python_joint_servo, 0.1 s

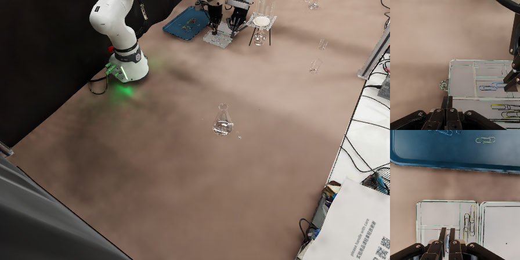R joints 19 28 43 -134 -34 149 -92, 204 -71 40, -2 -1 -100, 0 100 -1, 7. L joints -68 35 6 -118 -113 159 134, 300 -40 28, 0 -64 -77, -100 1 0, 2. Camera 845 -1142 900, -36 44 -82, 83 55 -7
right.servo_j([0.331, 0.485, 0.743, -2.340, -0.597, 2.607, -1.614])
right.gripper.move(0.007)
left.servo_j([-1.183, 0.603, 0.099, -2.053, -1.964, 2.770, 2.343])
left.gripper.move(0.002)

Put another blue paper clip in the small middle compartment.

right.servo_j([0.357, 0.487, 0.717, -2.335, -0.633, 2.625, -1.570])
left.gripper.move(0.000)
